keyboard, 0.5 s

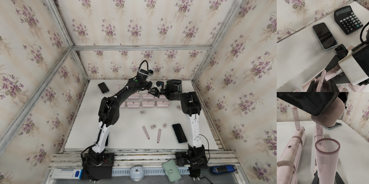R 105 772 643, -99 11 12, 12 0 99, 19. L 98 678 642, 48 65 59, 79 -3 -61, 20. Camera 875, 1 77 63, 100 -1 0

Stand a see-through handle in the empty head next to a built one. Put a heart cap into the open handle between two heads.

R> a1 r1 i1 x6 L> a1 f10 k1 j1 x5
